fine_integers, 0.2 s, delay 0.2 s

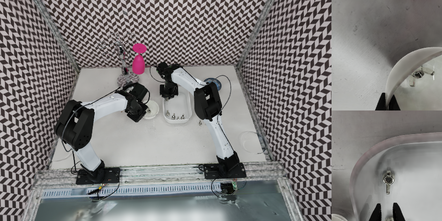R 425 -45 57, 10 8 -99, -1 -100 -9, 17. L 298 102 68, 20 -19 -96, 73 -63 27, 6. Camera -184 -2 891, 53 -3 -85, -4 -100 1
42537,-4487,5719,-30526,178,-1496,1664,29792,10238,6838,26200,11991,1563,562

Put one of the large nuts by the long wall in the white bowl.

42633,-4633,4205,-30577,218,-1441,1700,29787,10244,6833,26201,11990,1565,0
